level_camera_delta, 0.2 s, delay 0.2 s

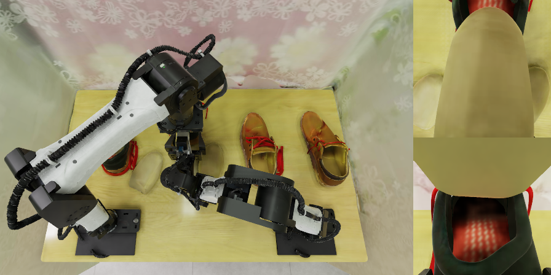R -63 654 223, 3 8 100, 100 -3 -2, 79. L -65 523 199, -7 99 10, 100 6 5, 54. Camera 720, 0 95 30, 100 0 0

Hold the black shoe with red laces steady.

R500500500500500500477 L500521523493500501461
